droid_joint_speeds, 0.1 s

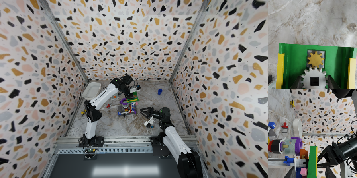R joints 9 42 13 24 -65 -94, 181 -124 221, 28 96 -3, 1 3 100, 45. L joints -42 121 131 -78 12 29, 326 -42 235, 15 -41 -90, -96 -27 -3, 40. Camera -138 -48 898, 64 -2 -77, -1 -100 1

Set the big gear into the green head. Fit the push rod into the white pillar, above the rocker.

[0.00, 0.00, 0.00, 0.00, 0.00, 0.00, 0.51, -0.01, -0.02, -0.07, 0.05, -0.01, -0.01, 1.00]
